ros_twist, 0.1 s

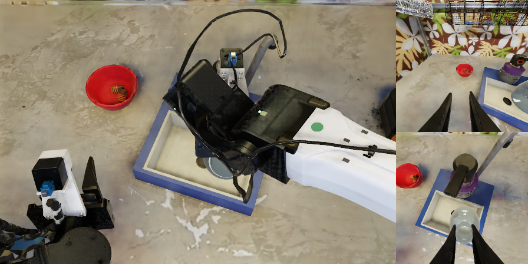R 302 -48 161, 57 0 -82, 1 -100 1, 25. L 231 174 170, 98 9 -17, 9 -100 0, 30. Camera 4 0 696, 48 0 -88, 0 -100 0

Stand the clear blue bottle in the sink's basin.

right_twist: {linear: {x: 0.000, y: 0.000, z: -0.023}, angular: {x: 0.00, y: 0.00, z: 0.00}}
right_gripper: {position: 0.018}
left_twist: {linear: {x: 0.000, y: 0.000, z: 0.000}, angular: {x: 0.00, y: 0.00, z: 0.00}}
left_gripper: {position: 0.030}
